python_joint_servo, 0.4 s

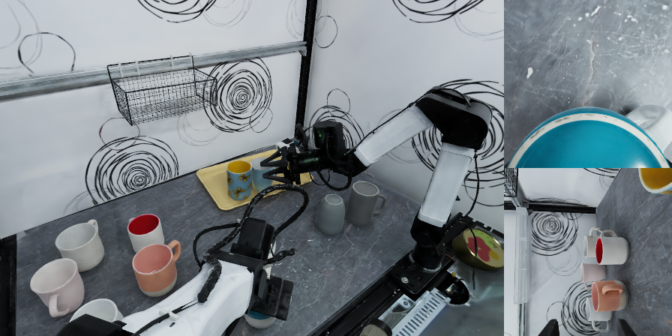R joints 14 92 39 39 -40 76, 380 -91 188, 55 82 -18, -3 -20 -98, 41. L joints -53 62 27 -27 2 0, 146 102 66, 26 -42 -87, -81 -59 4, 86. Camera -140 326 615, 69 -49 -54, -58 -82 0
right.servo_j([0.251, 1.611, 0.681, 0.689, -0.705, 1.331])
right.gripper.move(0.041)
left.servo_j([-0.922, 1.074, 0.479, -0.470, 0.039, -0.002])
left.gripper.move(0.086)

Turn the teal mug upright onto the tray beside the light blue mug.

right.servo_j([0.250, 1.572, 0.688, 0.651, -0.707, 1.331])
right.gripper.move(0.040)
left.servo_j([-0.548, 1.174, 0.667, -0.218, 0.583, -0.287])
left.gripper.move(0.045)
